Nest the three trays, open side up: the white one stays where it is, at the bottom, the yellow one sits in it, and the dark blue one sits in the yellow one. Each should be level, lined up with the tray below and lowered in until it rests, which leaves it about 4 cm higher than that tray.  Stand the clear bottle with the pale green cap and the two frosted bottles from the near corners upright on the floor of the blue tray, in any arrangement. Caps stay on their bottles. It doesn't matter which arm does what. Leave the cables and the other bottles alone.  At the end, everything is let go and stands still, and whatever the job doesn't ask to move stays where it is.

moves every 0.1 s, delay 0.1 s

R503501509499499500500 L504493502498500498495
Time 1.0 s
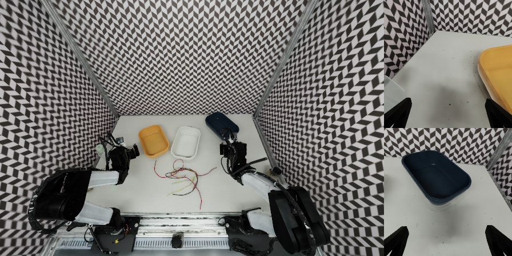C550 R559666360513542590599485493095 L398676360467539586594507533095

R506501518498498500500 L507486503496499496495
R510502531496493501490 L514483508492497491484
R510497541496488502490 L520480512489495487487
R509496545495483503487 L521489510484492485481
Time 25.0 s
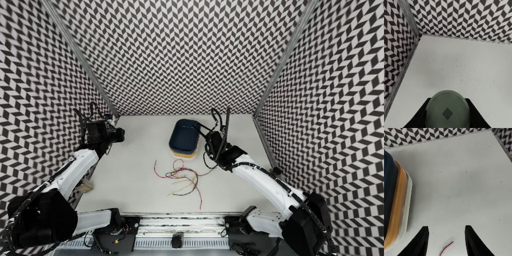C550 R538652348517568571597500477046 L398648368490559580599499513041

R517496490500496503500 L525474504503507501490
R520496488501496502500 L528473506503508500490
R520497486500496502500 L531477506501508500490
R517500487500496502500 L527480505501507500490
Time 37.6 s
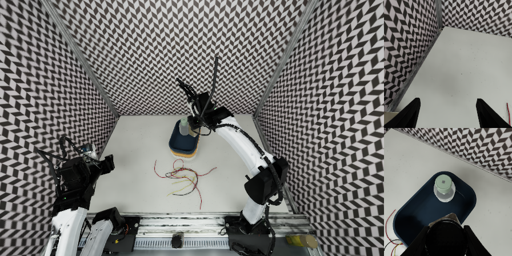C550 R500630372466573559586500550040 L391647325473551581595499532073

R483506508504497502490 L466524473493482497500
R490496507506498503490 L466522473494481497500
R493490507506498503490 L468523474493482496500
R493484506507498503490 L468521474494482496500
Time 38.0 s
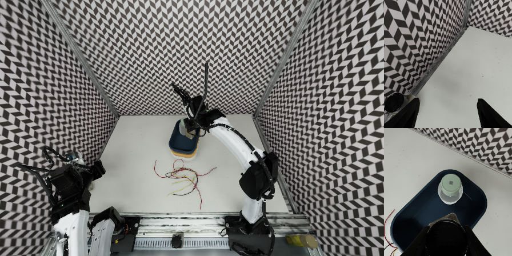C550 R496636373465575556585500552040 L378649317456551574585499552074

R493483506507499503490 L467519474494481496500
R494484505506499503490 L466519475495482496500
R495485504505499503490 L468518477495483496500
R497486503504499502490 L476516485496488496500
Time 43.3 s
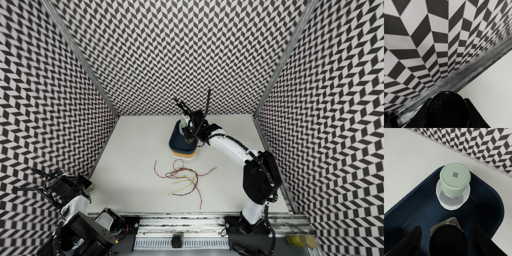C550 R495651374461568562585499553062 L350675306434558548558500581040

R502508496497500498500
R504495493497500498500 L499485500
R506483490497500498500 L499472500
R509464486 L507457504501503501490
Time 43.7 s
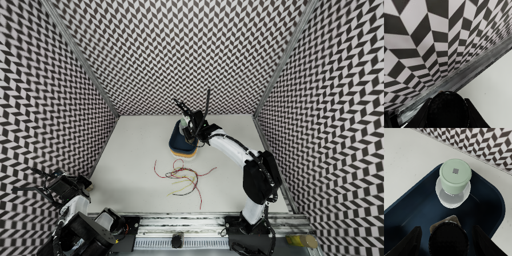C550 R495652373462570560585499553062 L350675306435559547558500581040

R509442485 L513445508502506503490
R513432482502501502500 L524455511501510502490
R518436479 L533471513500513500490
R518458480 L530489510498511498490
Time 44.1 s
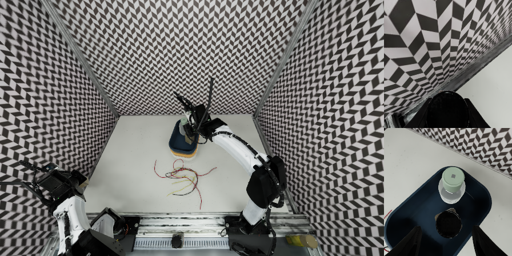C550 R497639370462570561585500553062 L354659309435556552563500578040

R524478479498502499505 L532491511498513498490
R529491478498503498505 L533483514500514500490
R526496483498503499500 L525479513502512502490
R530496483499504499505 L527475515503513503490
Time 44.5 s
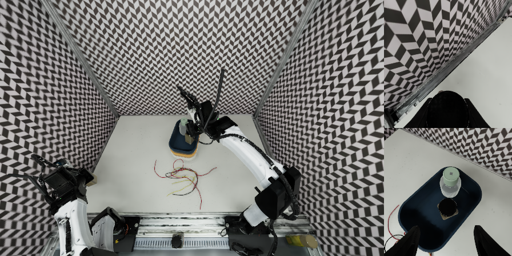C550 R503631363463570561585500553066 L365658312445560558573500569040

R532496483499505500505 L529476515502514502490
R526499486499504499500 L525480513502512502490
R528496484500505500505 L526477513503513502490
R530496484500505500505 L529477514503514502490
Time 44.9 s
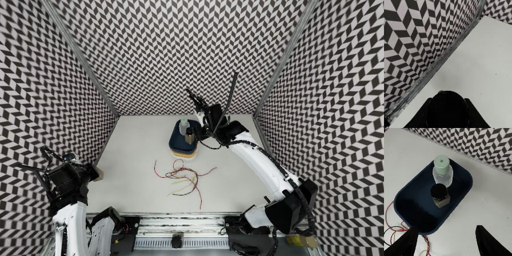C550 R511630358465570562587500549072 L374654316454560566582499558040

R526499486499505500500 L524479513502512502490
R529496486500505500505 L527476514503514502490
R530497483500505500505 L528475514503514502490
R526500486499505499500 L523479512503512502490
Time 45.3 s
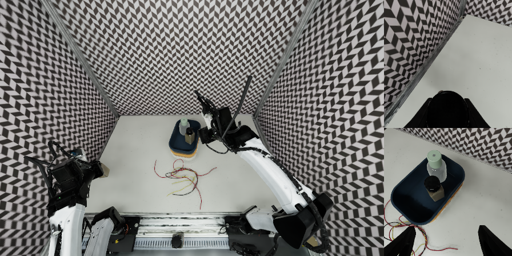C550 R519629353468570564589500545078 L383650320464560571589499545040

R527498484499505499500 L527477514504514502490
R529499483499506499500 L529477514503514502490
R526503486498505499500 L524479513503512502490
R528501483498506499509 L526475514504513502490
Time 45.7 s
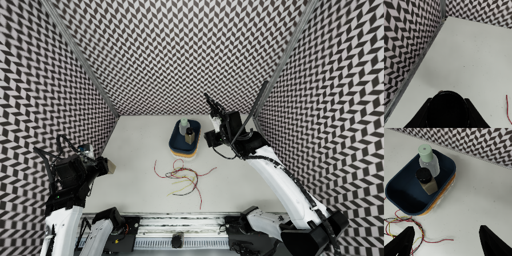C550 R527628348471570566592500540079 L393646323477560577596499529040

R529500482498507499509 L527477515504513501490
R525503485498506499500 L523480513504511501490
R528502483498507499500 L526477515504512501490
R530502482498508499500 L529475515504513501490
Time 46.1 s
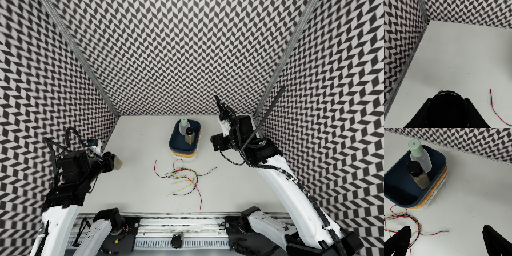C550 R534627343475569568594500535088 L401642327487560579599499516040

R525503485497506499500 L524476514504511501490
R523502486498506499507 L526474514506512500490
R521503487498506499507 L529476515504512500490
R517506490497505499500 L525477513505510500490
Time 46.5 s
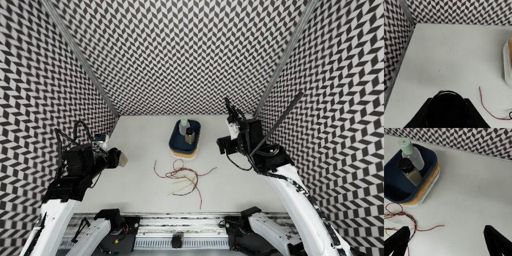C550 R542627339480569570596500528093 L410639331498561579600500503040

R511504493497503499500 L529474515505511500490
R506504497 L529474516505511500490
R504504498 L524476514505509499490
R504503499 L527476515506510499490
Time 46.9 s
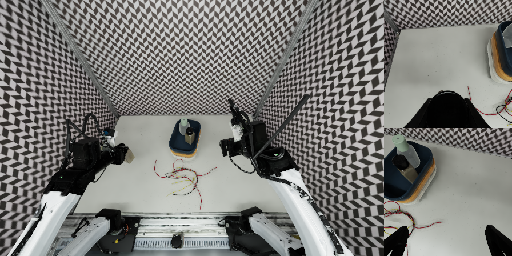C550 R544627337482569570597500526094 L419635334508561578599500489040

R503503499 L530476516506510499490
R503502500 L527477514506509499490
L530476517506509499490
L531474518507509498490
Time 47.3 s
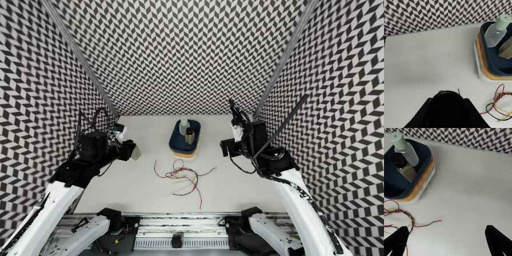C550 R545628337483571569597500525094 L428633337517562576598500479040

L539473521507511498490
L542474523507512497490
R499498501 L542475523508511497490
R499498501 L543475524508510497490
